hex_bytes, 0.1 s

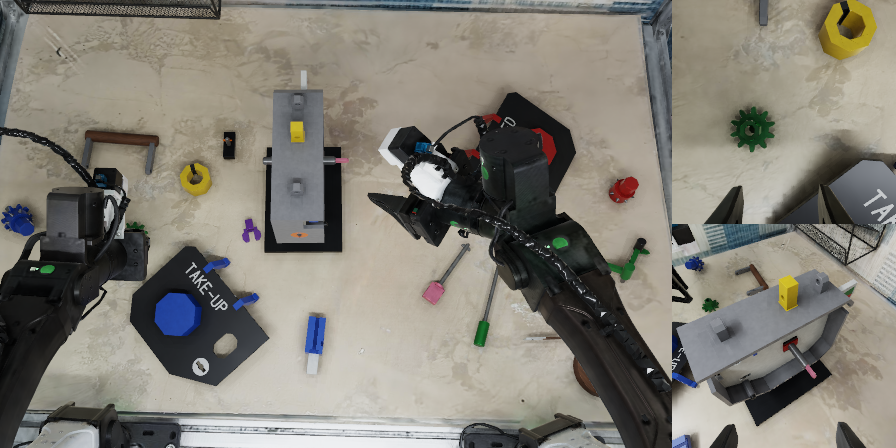R 75 748 294, -72 52 47, 53 -3 85, 57. L -293 910 258, 5 89 46, 100 -4 -4, 40. Camera 1002, 1 95 30, 100 -1 0

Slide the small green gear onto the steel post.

8008008008008008006217EC7EA82D8158007EC921
